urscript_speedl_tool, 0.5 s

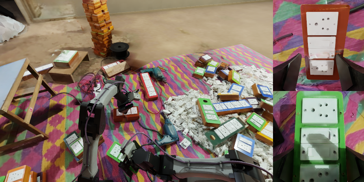R -61 726 222, -75 50 43, 49 -1 87, 81. L -87 737 550, 44 89 8, 11 3 -99, 69. Camera 816, -1 72 70, 100 2 0

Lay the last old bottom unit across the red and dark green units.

speedl(in_tool([0.000, 0.000, 0.000, 0.00, 0.00, 0.00]), a=5) # right
rq_move(63) # right
speedl(in_tool([-0.020, 0.010, 0.034, -0.06, -0.03, -0.05]), a=5) # left
rq_move(49) # left
